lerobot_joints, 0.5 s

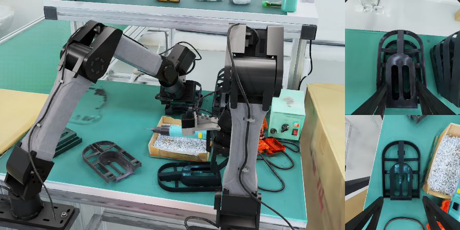R joints 4 89 55 -60 -20 -102, 230 -151 63, -10 35 -93, 97 26 -1, 83. L joints -29 132 97 -13 -15 -27, 539 -13 47, 70 -8 -71, 1 -99 11, 58. Camera -602 -235 664, 84 19 -50, 22 -98 0
{"right_j1.pos": 3.8, "right_j2.pos": 89.1, "right_j3.pos": 54.9, "right_j4.pos": -59.8, "right_j5.pos": -20.1, "right_j6.pos": -101.9, "right_grip.pos": 90, "left_j1.pos": -28.9, "left_j2.pos": 131.8, "left_j3.pos": 96.8, "left_j4.pos": -12.5, "left_j5.pos": -15.3, "left_j6.pos": -26.6, "left_grip.pos": 64}

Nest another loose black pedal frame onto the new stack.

{"right_j1.pos": 3.8, "right_j2.pos": 89.1, "right_j3.pos": 54.9, "right_j4.pos": -59.8, "right_j5.pos": -20.1, "right_j6.pos": -101.9, "right_grip.pos": 91, "left_j1.pos": -29.8, "left_j2.pos": 134.5, "left_j3.pos": 101.2, "left_j4.pos": -17.8, "left_j5.pos": -18.9, "left_j6.pos": -22.5, "left_grip.pos": 49}
